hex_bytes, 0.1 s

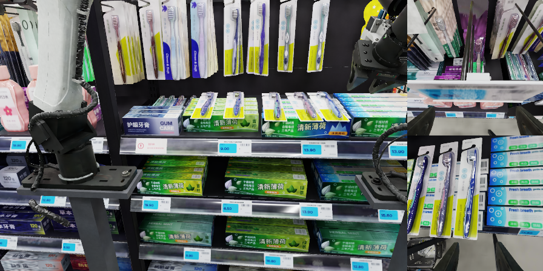R 319 155 582, -8 78 63, 98 17 -9, 42. L -394 -26 673, 9 55 83, 99 2 -11, 94. Camera 281, -2 40 92, 100 5 0

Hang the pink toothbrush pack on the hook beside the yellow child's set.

8047948717DC7F97BB8EA800800800800800800000
